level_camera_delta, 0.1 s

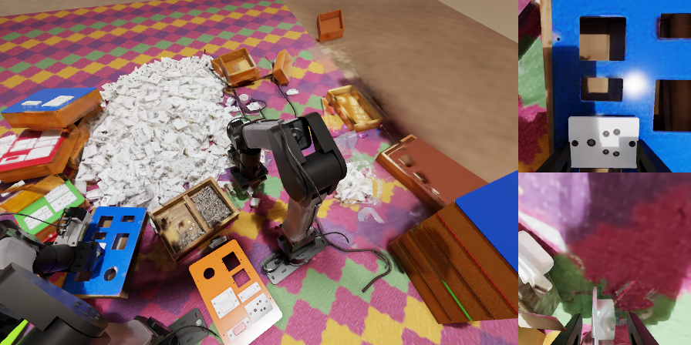R -33 684 413, -7 100 -5, 83 8 55, 43. L -445 643 185, -1 93 36, 100 1 0, 57. Camera 707, 0 82 57, 100 0 0

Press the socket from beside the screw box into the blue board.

R500500501500500500499 L501501502501500499485
